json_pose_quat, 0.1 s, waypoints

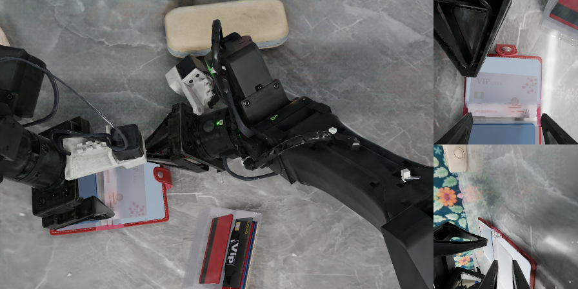R 416 74 27, 1 84 -54, 0 -54 -84, 18. L 373 137 37, -2 -49 -87, -99 -10 8, 77. Camera 156 1 752, 34 -2 -94, -6 -100 0
{"right": {"position": [0.416, 0.074, 0.027], "rotation": [0.481, -0.877, 0.004, -0.003], "gripper": 0.018}, "left": {"position": [0.373, 0.137, 0.037], "rotation": [0.195, 0.725, -0.641, 0.160], "gripper": 0.077}}

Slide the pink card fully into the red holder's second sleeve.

{"right": {"position": [0.413, 0.073, 0.020], "rotation": [0.468, -0.884, 0.010, 0.002]}, "left": {"position": [0.376, 0.145, 0.052], "rotation": [0.196, 0.778, -0.577, 0.152], "gripper": 0.065}}
